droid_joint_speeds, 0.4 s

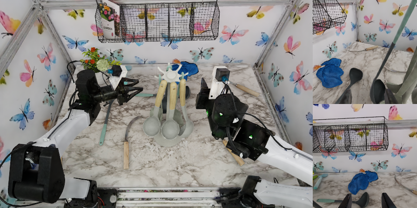R joints 52 62 56 -1 52 7, 296 -133 373, 100 2 -7, 1 -100 -3, 37. L joints -8 81 52 20 58 8, 359 112 286, 39 -91 -11, -92 -40 1, 36. Camera -106 31 835, 56 1 -83, 0 -100 -2

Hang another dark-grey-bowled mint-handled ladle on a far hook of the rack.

[-0.33, 0.29, 0.20, -0.25, -0.31, -0.02, 0.59, 0.04, -0.04, 0.05, -0.42, -0.21, 0.10, 0.60]
